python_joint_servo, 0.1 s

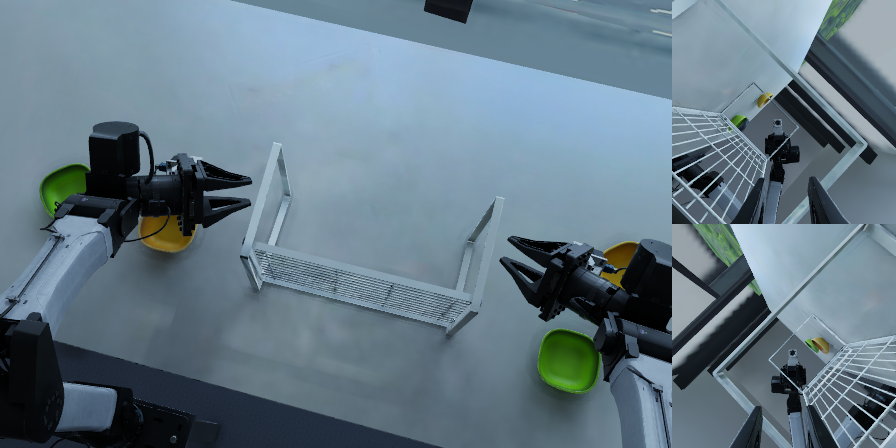R joints -4 86 53 -14 -60 88, 360 -192 186, 41 84 -36, -71 5 -70, 32. L joints 7 88 51 -10 66 -88, 356 200 181, 39 -87 -30, 70 7 71, 32. Camera 59 -15 1057, 31 8 -95, 25 -97 0
right.servo_j([-0.076, 1.502, 0.929, -0.242, -1.043, 1.539])
right.gripper.move(0.032)
left.servo_j([0.128, 1.534, 0.882, -0.169, 1.153, -1.530])
left.gripper.move(0.032)

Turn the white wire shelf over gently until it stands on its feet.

right.servo_j([-0.075, 1.373, 0.764, 0.133, -1.000, 1.563])
right.gripper.move(0.033)
left.servo_j([0.126, 1.416, 0.713, 0.231, 1.080, -1.581])
left.gripper.move(0.033)
